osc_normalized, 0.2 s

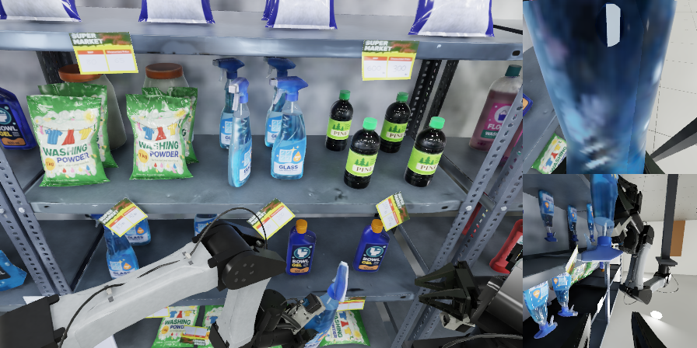R 161 -322 345, 27 93 -25, -96 28 0, 37. L 222 -132 147, 32 -84 -44, -95 -31 -9, 42. Camera -200 58 873, 83 -10 -55, -10 -99 3

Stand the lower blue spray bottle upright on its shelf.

[0.000, 0.000, 0.000, 0.000, 0.000, 0.000, 0.19, 0.037, 0.264, -0.091, 0.051, 0.048, -0.056, 0.98]
